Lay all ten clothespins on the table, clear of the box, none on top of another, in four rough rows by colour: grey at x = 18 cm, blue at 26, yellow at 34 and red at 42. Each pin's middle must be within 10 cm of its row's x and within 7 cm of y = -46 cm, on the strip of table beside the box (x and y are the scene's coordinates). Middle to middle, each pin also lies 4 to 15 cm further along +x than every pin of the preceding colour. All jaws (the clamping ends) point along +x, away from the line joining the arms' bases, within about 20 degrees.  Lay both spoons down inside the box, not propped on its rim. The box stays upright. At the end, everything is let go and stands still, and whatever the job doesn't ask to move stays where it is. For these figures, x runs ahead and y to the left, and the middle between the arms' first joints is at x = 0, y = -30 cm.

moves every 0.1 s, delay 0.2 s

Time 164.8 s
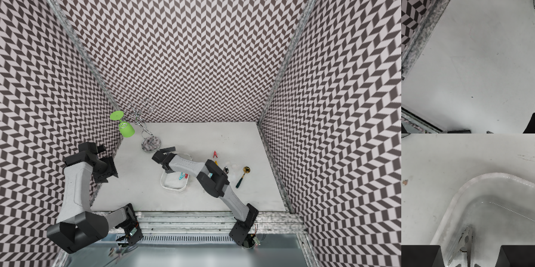C550 R449717353488587549598501522016 L380681323485595527586500551049

R500508499
R500505500
hold
hold
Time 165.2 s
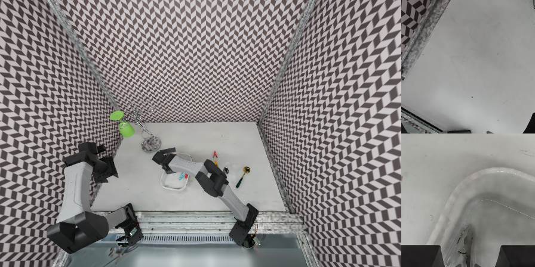C550 R450720353490587548598500522016 L380681323485595527586500551049

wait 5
R499498500
R498498500
R498498500
R499498500
R498498500
R498498500
R498498500
R498498500
hold
hold
hold
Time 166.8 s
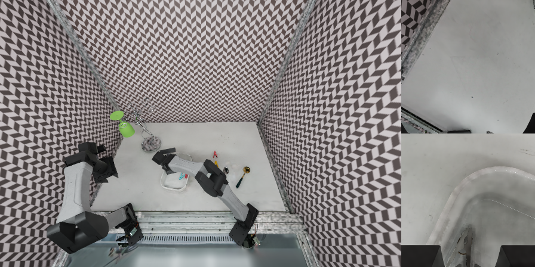C550 R450720353490587548598500522016 L380681323485595527586500551049

hold
R500500500500500500484
R500500500500500500484
hold
hold
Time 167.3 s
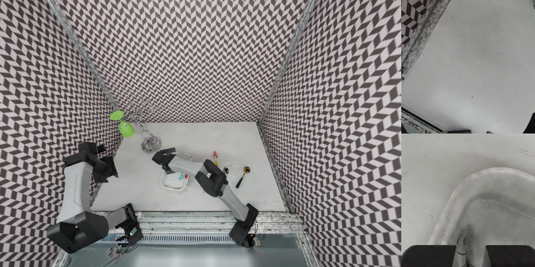C550 R450720353490587548598500522003 L380681323485595527586500551049

hold
R500484500501499503499
R499467501503499505499
R499453500504499507499
R498440500506500510499
R496435501507500512499
R497437501507500512499
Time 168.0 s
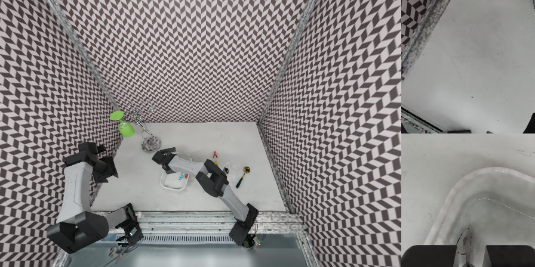C550 R450717353490587548598500522002 L380681323485595527586500551049

R500452501505500509499
R500465500504500506499
R501475499502499504499
R500478500502499504499
